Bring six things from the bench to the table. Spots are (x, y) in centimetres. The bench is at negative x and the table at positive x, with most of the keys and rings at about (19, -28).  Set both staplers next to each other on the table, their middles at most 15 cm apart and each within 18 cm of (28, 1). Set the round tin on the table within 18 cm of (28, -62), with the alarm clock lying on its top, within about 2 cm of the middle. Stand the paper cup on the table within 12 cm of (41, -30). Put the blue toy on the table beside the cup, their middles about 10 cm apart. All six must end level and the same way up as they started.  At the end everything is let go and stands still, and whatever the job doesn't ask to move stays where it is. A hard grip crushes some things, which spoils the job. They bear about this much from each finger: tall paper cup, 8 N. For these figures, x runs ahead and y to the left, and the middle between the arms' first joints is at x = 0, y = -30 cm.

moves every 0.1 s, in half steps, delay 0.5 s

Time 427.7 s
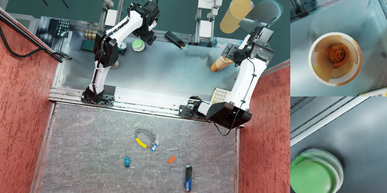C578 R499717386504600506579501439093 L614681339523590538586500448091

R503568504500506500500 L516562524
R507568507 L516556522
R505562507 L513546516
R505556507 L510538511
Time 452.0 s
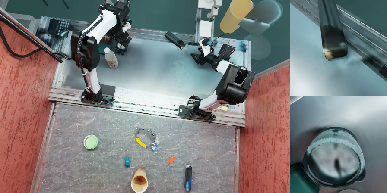C578 R463714382496600501583504444093 L580722368444551565578505563058

R500496502
hold
hold
R499498504500498500500 L498508502500498500500
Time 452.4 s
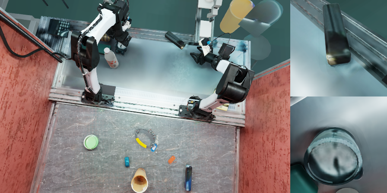C578 R464713382497600500584502445093 L579720369441548565575504566058

R497498507 L497512507502496500500
R495498509500496498500 L494514511504494499500
R493502507 L494510513506494499500
R493506505498496498500 L492506515510494498500
R495508505 L494504515510494498500
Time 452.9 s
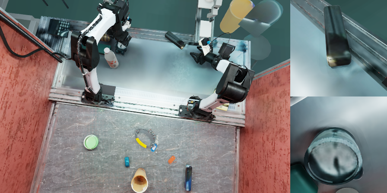C578 R464713382497600500584502445093 L579721369441548564575504566058

R499508504 L496502513508494499500
R500508502 L497498509506496497500
R500508502 L499494506
R500510500 L498496502
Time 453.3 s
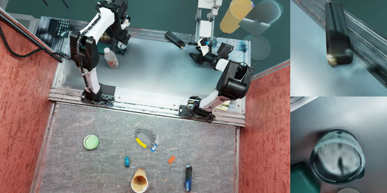C578 R463712383499600501585502447093 L578724371439548563573504568058

R500510500 L500496502
R500508500 L500496502
R500506500
hold
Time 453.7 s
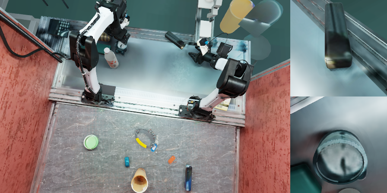C578 R462711384499600501585502448093 L577724372438547563572502570058

hold
hold
R500518500500490500500 L492504511502498502500
R500538500500480500500 L483508521505498503500
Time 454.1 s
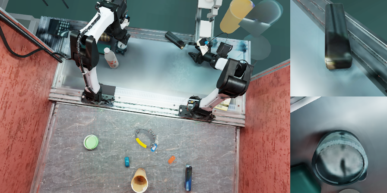C578 R462712384499600500585501448093 L577724372438546563572501570058

R498564500500476500500 L471518533505496505500
R498584500500476500500 L466526540503498508500
R501584504500482498500 L463528546501500508500
R504574510504488497500 L462526553503502506500
R504560512506494497500 L469520547503504504500
R504552510506496497500 L478518542502506502500
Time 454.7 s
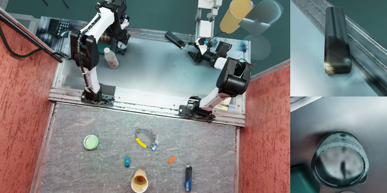C578 R462716383498600500588501453093 L575725375436545563570499572058

R503542508 L489516536500510500500
R503536506 L495518531498510498500
R503526504 L498518525496510499500
R500518500 L501518520496510499500
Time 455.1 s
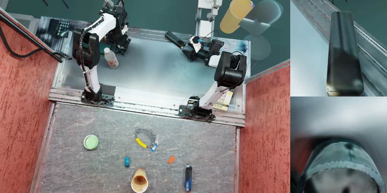C578 R462728383498600498591501459093 L566730381431541560566501575058

R500514498 L506516515496510499500
R499512494 L508516511496510499500
R497512494500498502460 L509514509495510497460
R497512492498498502460 L509512507495510497460
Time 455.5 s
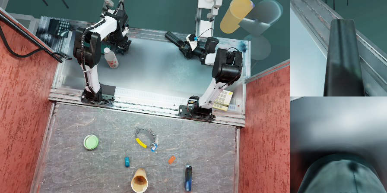C578 R462732384499600499591500459093 L563731385431540560566500575058

R497508494500500502460 L509514505495508497460
R497508494500500502460 L511514504496508499460
R497508494500500502460 L511514504496508499460
R499494494 L512500500496508499490
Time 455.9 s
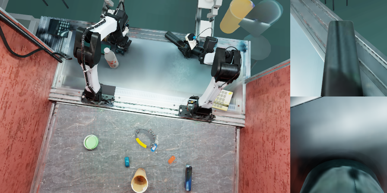C578 R462733384500600500591500459075 L562731386431540561566500575042

R499480494 L515486494496506499490
R499454494 L520462485
R499430494 L525440478
R500430498 L521444480
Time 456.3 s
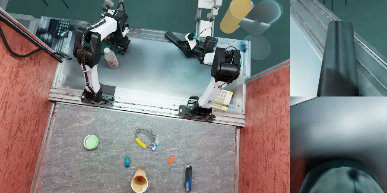C578 R462733384500600500591500460076 L562731387432540562567500574042

R503440504 L512454484
R500454500 L502474488
R500458500 L500482488
R503458504506500499490 L498478490506494499490
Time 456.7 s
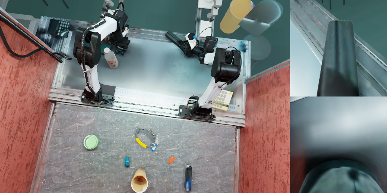C578 R462731383499600498592500460076 L564729386434542562569502572042

R503458506508500499490 L499476492508494499490
R503462508508500497490 L499476494508496499490
R503472506506502497490 L499478496506496501490
R502488502 L499488496
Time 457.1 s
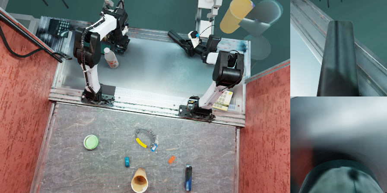C578 R462729383498600496592500460076 L565727385435543562571504571042

L497496496
R500506498 L495500497
R500506500 L496500499
R500506500
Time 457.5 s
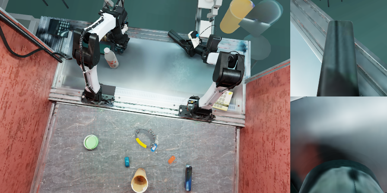C578 R462724384499600500592500460076 L566724385435543563570501571042

R500506500
R500506500
R500506500
R500504500
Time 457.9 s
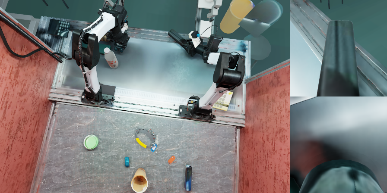C578 R462723384499600500592500460076 L566724385434542563569501572042

R500504500
R500504500
R507500495500502500490 L507490493500504500490
R515496492500504500490 L516480485500508500490
